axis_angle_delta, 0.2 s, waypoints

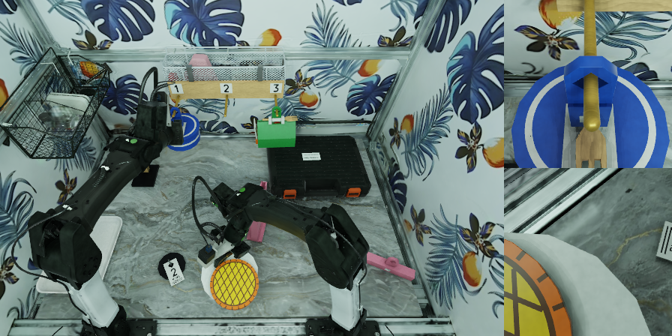R 163 36 114, -46 44 -77, 67 74 3, 0. L 519 188 294, 87 0 -50, 0 -100 0, 48. Camera -127 -58 898, 63 0 -78, -1 -100 0

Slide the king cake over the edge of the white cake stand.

right position: -0.7 -0.7 -0.2; rotation: -0.71 0.70 -0.04 0.5; gripper: 0.0
left position: 0.0 0.0 0.0; rotation: -0.24 -0.97 -0.02 0.1; gripper: 4.8
